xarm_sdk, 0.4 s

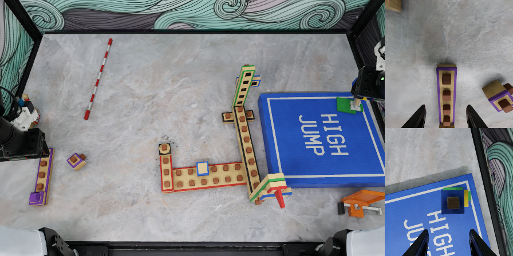R 376 -416 170, 41 -12 -90, -23 -97 2, 51. L 252 416 65, 4 0 -100, 11 -99 1, 51. Camera -3 7 717, 45 0 -89, 0 -100 0
right.set_servo_cartesian([375.6, -416.3, 169.6, 178.6, -25.3, -12.6])
right.set_gripper_position(463)
left.set_servo_cartesian([251.9, 416.2, 64.7, 179.6, -2.4, 6.3])
left.set_gripper_position(463)

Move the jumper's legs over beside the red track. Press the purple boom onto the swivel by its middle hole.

right.set_servo_cartesian([382.0, -424.2, 179.0, 179.7, -29.7, -11.6])
right.set_gripper_position(467)
left.set_servo_cartesian([243.1, 415.5, 60.6, 179.7, 0.3, 6.2])
left.set_gripper_position(468)
